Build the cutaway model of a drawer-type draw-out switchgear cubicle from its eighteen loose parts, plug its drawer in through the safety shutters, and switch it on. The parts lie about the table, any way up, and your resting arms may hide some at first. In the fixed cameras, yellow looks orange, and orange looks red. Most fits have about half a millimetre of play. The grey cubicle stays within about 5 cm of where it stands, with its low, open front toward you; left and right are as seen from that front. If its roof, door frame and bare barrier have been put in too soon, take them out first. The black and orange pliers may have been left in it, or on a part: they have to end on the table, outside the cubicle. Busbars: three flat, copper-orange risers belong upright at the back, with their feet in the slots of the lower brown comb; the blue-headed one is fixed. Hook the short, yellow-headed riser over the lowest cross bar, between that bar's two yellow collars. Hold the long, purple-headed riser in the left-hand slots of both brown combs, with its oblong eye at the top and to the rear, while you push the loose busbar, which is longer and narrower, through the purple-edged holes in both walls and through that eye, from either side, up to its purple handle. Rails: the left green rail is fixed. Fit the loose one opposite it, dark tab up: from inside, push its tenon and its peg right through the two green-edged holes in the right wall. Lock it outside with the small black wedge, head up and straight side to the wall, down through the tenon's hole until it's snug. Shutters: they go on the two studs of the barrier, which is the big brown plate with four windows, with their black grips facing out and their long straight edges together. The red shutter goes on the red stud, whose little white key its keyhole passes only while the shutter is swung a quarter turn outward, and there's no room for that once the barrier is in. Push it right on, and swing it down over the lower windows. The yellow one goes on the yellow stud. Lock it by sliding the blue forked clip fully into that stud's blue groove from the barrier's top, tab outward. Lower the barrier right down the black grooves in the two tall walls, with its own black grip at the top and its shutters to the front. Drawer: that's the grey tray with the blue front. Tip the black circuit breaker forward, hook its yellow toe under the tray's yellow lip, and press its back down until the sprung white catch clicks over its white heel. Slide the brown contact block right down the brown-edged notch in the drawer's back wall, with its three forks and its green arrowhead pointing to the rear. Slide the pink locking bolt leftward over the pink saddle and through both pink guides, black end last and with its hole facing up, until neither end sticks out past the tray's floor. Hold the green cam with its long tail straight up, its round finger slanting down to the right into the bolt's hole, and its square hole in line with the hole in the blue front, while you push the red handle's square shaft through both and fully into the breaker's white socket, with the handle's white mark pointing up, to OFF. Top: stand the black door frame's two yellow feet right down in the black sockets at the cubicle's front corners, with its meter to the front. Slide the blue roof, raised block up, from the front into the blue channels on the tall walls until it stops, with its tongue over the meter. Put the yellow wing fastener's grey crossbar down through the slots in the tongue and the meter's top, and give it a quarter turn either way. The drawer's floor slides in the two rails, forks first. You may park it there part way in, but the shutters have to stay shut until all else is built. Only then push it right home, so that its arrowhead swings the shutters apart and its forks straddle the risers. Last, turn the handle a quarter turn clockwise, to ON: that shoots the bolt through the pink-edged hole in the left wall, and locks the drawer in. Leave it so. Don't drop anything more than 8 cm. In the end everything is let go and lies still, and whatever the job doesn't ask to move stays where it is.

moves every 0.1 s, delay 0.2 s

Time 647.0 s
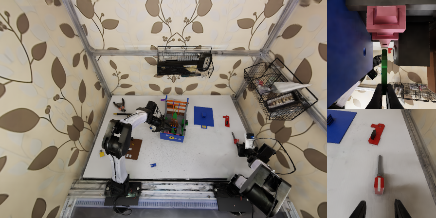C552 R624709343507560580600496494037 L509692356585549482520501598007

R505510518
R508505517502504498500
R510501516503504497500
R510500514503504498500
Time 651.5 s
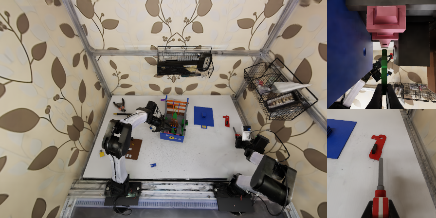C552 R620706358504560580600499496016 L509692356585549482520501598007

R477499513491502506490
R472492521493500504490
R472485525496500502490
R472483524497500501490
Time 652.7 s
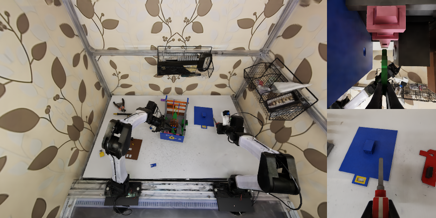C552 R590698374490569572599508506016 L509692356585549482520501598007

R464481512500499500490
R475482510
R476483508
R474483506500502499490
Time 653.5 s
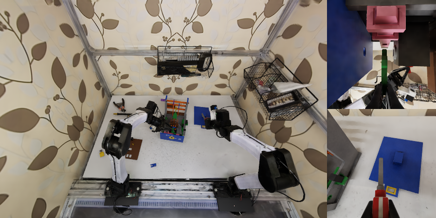C552 R569690377485568571599510512016 L509692356585549482520501598007

R464479501502500500490
R473480503
R475481501502501500490
R474481499502502500490
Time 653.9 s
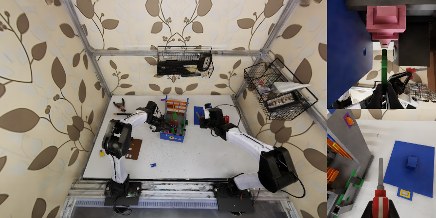C552 R558686377482567572598511515016 L509692356585549482520501598007

R465478497502500500490
R461475494503499501490
R463475493503500501490
R472479494503502501490
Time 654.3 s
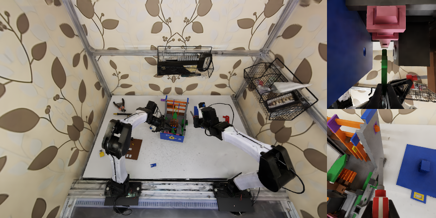C552 R547681375479566572598512518016 L509692356585549482520501598007

R472480492502502501490
R472479491502502501490
R467476488503501502490
R477480492503501501490
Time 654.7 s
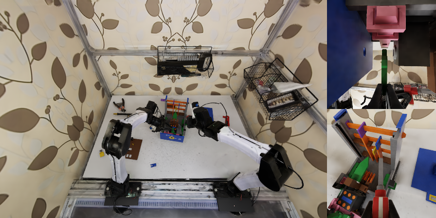C552 R536677371475565572597513521016 L509692356585549482520501598007

R479481491503502501490
R478480489503502501490
R469476484503501502490
R477479489503501502490
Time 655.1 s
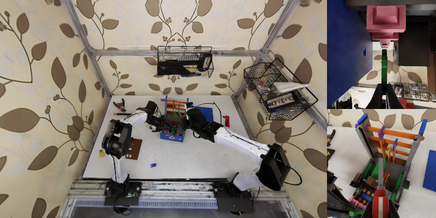C552 R527673367472563573596515524016 L509692356585549482520501598007

R480479488503502502490
R480479486503502502490
R475478482503501502490
R472474479504501503490
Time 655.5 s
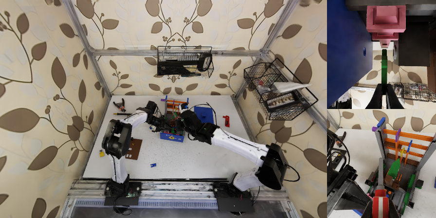C552 R518668361468561573595518526016 L509692356585549482520501598007

R475473479504502504490
R484477485503503503490
R485477483503504503490
R484476481504504503490
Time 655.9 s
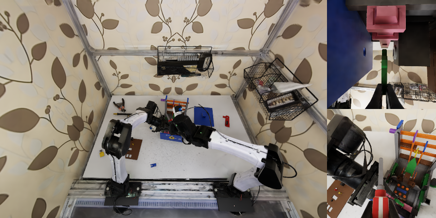C552 R508662353462558572593522531016 L509692356585549482520501598007

R479473474504503504490
R486478482504503503490
R489484481503502501490
R489490477503501499490
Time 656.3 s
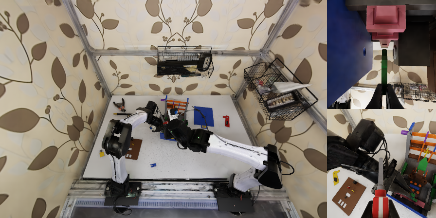C552 R500657345459555573591525533016 L509692356585549482520501598007

R483492469503499498490
R481499465501498498490
R484506468500499498490
R487513470499499497490
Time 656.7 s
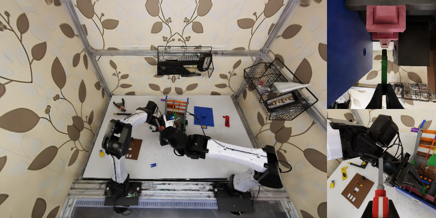C552 R495657335456555571590524537016 L509692356585549482520501598007

R493508481
R494514483496503500490
R493520483493505502490
R490528478491505504490
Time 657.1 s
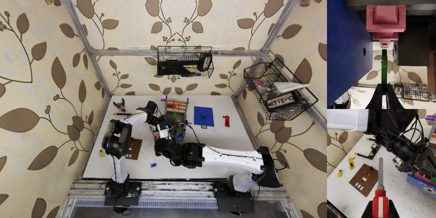C552 R490661326453557568588525540016 L509692356585549482520501598007

R493524482493504502490
R500529489494506499490
R505533495495508496490
R508541496495509494490
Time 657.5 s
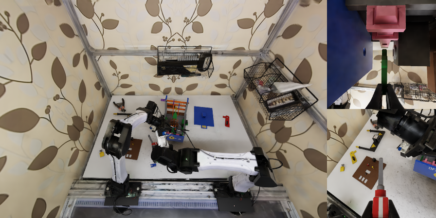C552 R487669320454562564589531534016 L509692356585549482520501598007

R516545500498509488490
R524543506501508483490
R526534509503508483490
R530532512504507480490
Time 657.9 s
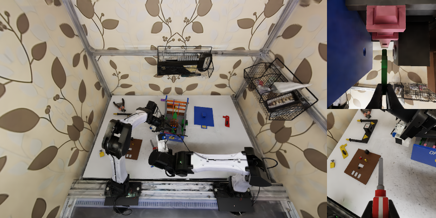C552 R489682319463569562593526527016 L509692356585549482520501598007

R533534513505507478490
R531529512505507479490
R533532511505511478490
R534532509505514478490
